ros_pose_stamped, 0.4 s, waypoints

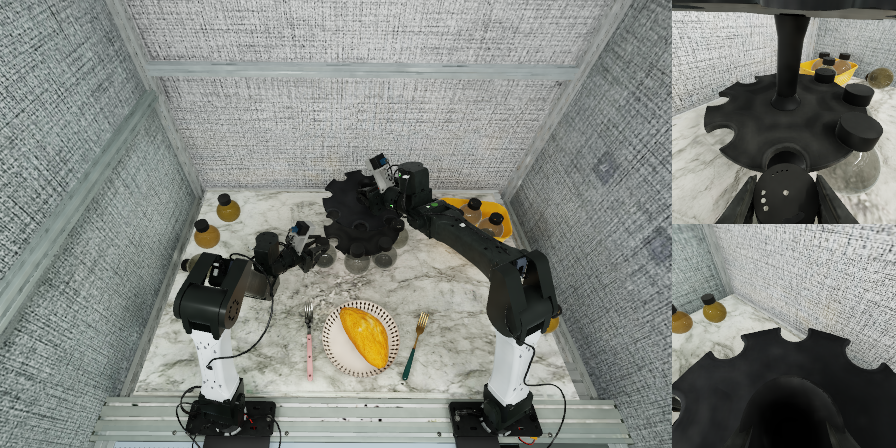R 518 -17 252, 69 61 -39, 66 -75 -1, 38. L 428 107 120, 59 -79 -17, -80 -60 5, 41. Camera -126 66 888, 63 0 -77, 0 -100 0
right_pose: {position: {x: 0.5184, y: -0.0166, z: 0.2519}, orientation: {x: -0.781, y: -0.288, z: -0.517, w: 0.200}}
right_gripper: {position: 0.0376}
left_pose: {position: {x: 0.4284, y: 0.1068, z: 0.1202}, orientation: {x: 0.692, y: -0.325, z: 0.567, w: 0.306}}
left_gripper: {position: 0.0410}

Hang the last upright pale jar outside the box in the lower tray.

right_pose: {position: {x: 0.5183, y: -0.0166, z: 0.2520}, orientation: {x: -0.781, y: -0.289, z: -0.517, w: 0.200}}
right_gripper: {position: 0.0316}
left_pose: {position: {x: 0.4462, y: 0.0774, z: 0.1177}, orientation: {x: 0.696, y: -0.318, z: 0.569, w: 0.301}}
left_gripper: {position: 0.0353}
